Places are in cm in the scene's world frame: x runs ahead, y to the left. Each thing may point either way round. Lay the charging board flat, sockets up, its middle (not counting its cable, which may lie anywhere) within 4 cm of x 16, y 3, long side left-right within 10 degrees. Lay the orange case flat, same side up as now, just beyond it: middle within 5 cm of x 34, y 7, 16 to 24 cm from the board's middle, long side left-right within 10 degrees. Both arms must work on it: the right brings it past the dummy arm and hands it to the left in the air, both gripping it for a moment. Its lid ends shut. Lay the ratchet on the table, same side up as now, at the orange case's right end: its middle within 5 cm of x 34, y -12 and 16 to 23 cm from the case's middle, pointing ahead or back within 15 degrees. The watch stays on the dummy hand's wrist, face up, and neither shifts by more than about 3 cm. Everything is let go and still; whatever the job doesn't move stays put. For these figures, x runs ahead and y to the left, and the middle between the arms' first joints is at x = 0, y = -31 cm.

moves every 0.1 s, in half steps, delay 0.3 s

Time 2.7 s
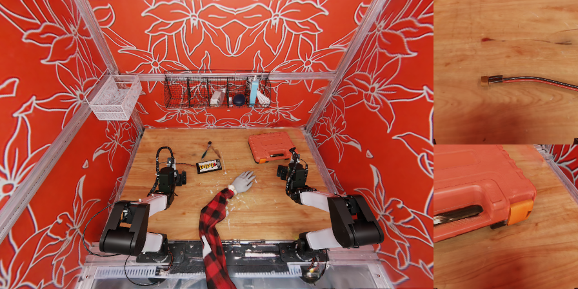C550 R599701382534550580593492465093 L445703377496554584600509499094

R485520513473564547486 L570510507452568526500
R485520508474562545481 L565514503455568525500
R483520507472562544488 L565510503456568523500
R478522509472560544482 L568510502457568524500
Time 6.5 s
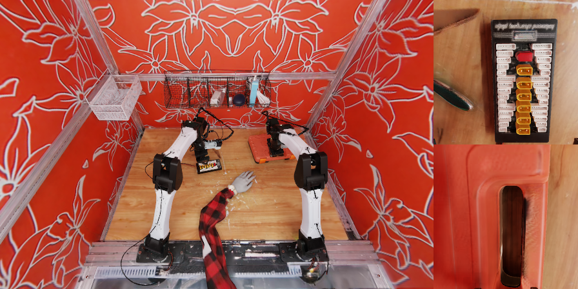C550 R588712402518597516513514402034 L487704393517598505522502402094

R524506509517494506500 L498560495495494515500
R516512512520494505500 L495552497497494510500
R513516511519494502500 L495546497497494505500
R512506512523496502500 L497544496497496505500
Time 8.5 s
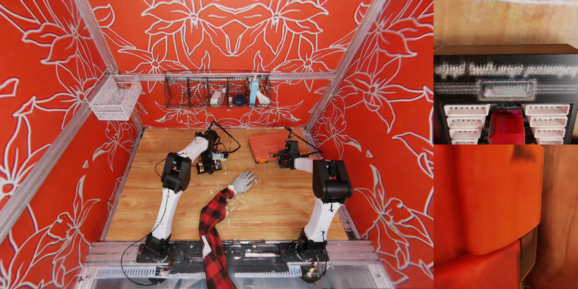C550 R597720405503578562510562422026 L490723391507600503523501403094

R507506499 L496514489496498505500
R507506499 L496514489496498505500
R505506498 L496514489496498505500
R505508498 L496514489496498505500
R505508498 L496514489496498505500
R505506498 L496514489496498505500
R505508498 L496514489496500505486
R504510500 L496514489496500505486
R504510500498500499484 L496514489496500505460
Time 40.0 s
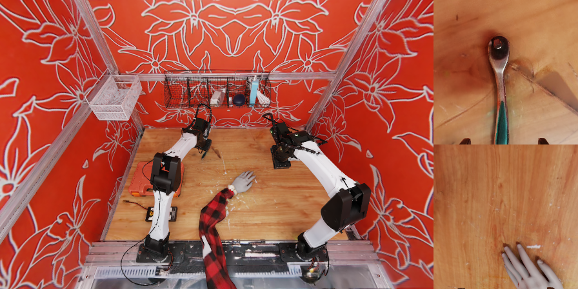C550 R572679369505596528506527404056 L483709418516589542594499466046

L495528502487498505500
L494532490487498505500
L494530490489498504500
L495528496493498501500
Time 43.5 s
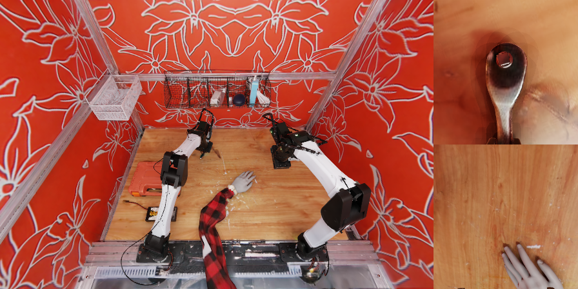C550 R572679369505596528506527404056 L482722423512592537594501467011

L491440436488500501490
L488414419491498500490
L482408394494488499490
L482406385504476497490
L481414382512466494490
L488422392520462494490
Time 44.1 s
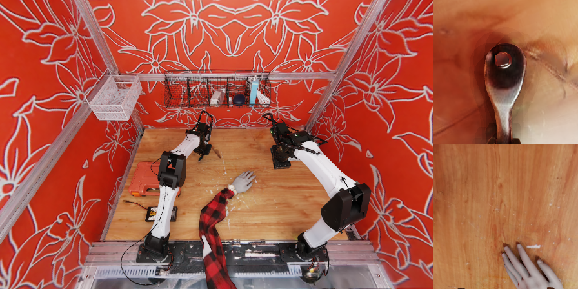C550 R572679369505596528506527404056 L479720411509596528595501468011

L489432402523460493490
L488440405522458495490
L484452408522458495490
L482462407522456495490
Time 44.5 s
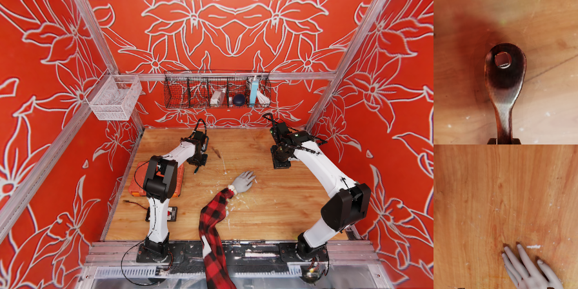C550 R572679369505596528506527404056 L474715386504597525598501482011

L487494438520468496490
L494522471520476496490
L501528507520486496490
L507522519520490496490
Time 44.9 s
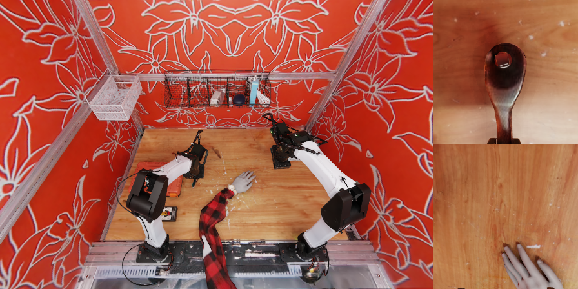C550 R572679369505596528506527404056 L470715366498596527600502499011

L510512529520494496490
L508520524515496496490
L506516514510496498490
L505510504
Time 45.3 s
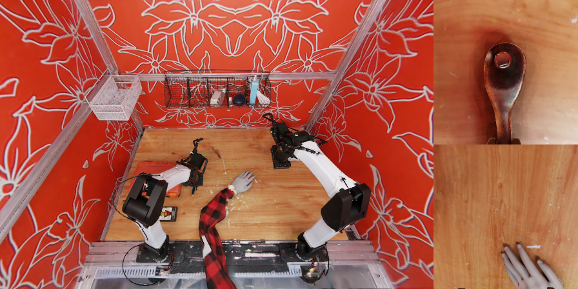C550 R572679369505596528506527404056 L470721365498595531600501504012

L503510499
L502510496
L502508496500498500523
L502506496500498500523
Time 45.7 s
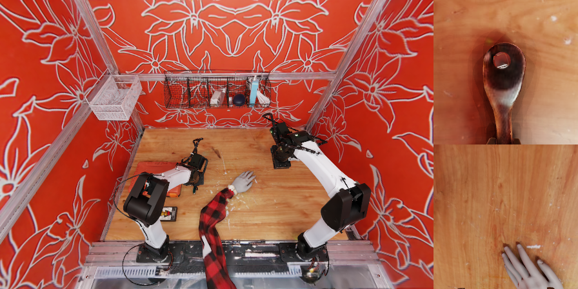C550 R572679369505596528506527404056 L470722367499594535600500504011

L502496496500498500519
L499486493
L497456492
L497426492
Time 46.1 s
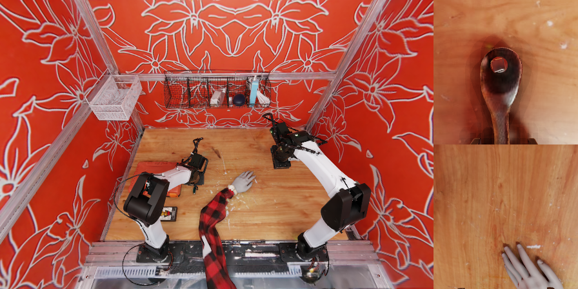C550 R572679369505596528506527404056 L471722368499593536600499504033

L500388491
L504356495
L503350488
L498362477
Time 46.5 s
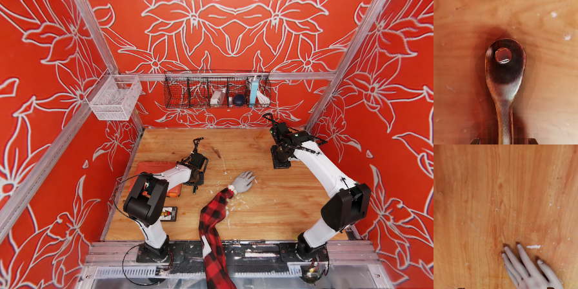C550 R572679369505596528506527404056 L470717367498595533600501504033

L496410471
L494448471
L494472475
L497476483
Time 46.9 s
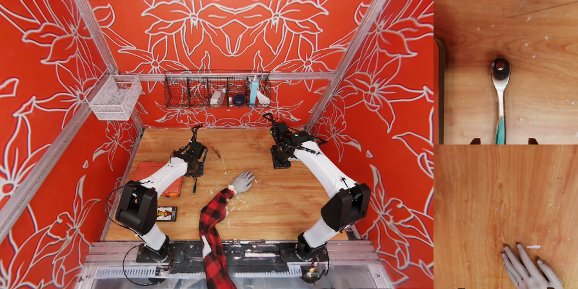C550 R572679369505596528506527404056 L471698368500593536600499504033

L502472492
L502472496
L504472497505498498500
L504470497507498499500
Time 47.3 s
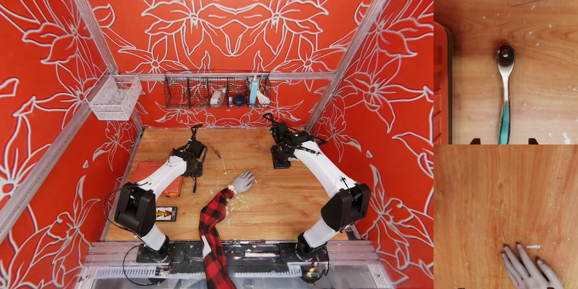C550 R572679369505596528506527404056 L470698365498595532600501504033

L504470500507498499500
L504470500507498499500
L502470501507498499500
L502470501508498497500
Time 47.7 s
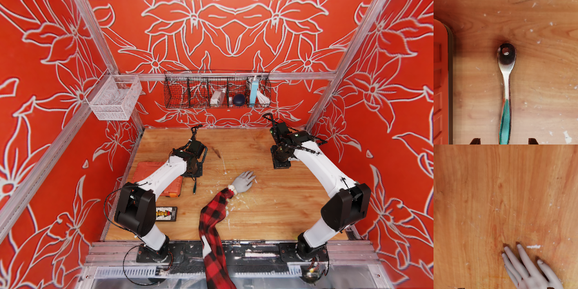C550 R572679369505596528506527404056 L470698365498595532600501504033

L504470502508498497500
L504470502508498497500
L504470502508498497500
L504470502508498497500
L504470502508498497500
L504470502507498499500
L501474503507498499500
L499486502
L498496499
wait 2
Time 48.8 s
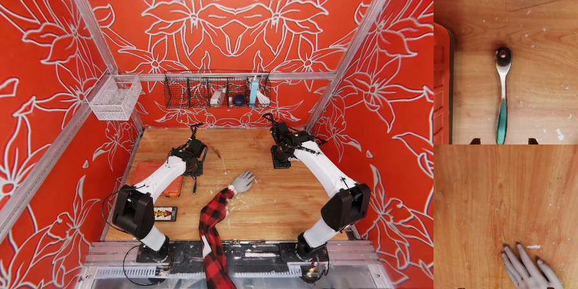C550 R572679369505596528506527404056 L471695365499594535600500505033

done
